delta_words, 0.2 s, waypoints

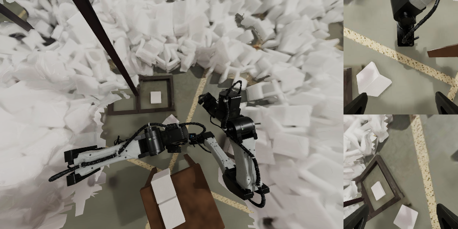R 210 512 165, -13 78 61, 73 49 -47, 93. L 55 542 -31, 45 89 -4, 5 -7 -100, 93. Camera 772, 4 98 18, 100 -4 0

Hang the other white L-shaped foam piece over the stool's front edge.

R left 1 up 12 away 4 tipaway 2 ccw 1 open 1 L right 3 down 30 away 32 tipaway 1 ccw 10 tipleft 2 open 1
